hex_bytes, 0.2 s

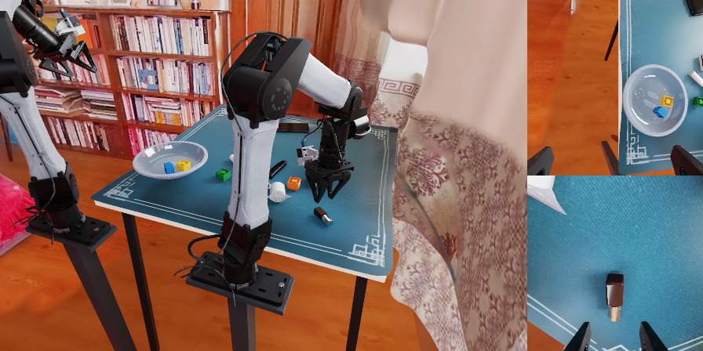R 151 449 613, -4 100 -6, 88 7 47, 41. L -509 212 874, 35 82 45, 92 -21 -33, 95. Camera 515, 0 54 84, 100 0 0

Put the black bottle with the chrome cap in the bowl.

81C8038E37B17FF7CF9E0800800800800800800000
